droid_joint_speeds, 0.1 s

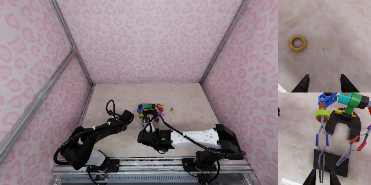R joints 78 90 61 -37 39 50, 175 12 131, 68 18 -71, 30 -95 5, 21. L joints -33 80 36 -23 -35 -73, 284 231 58, 58 30 -76, 67 -71 22, 51. Camera -133 67 872, 66 0 -75, -1 -100 -1

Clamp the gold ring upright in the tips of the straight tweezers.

[0.00, 0.00, 0.00, 0.00, 0.00, 0.00, 0.77, -0.06, 0.21, -0.13, 0.10, -0.66, -0.05, 0.44]
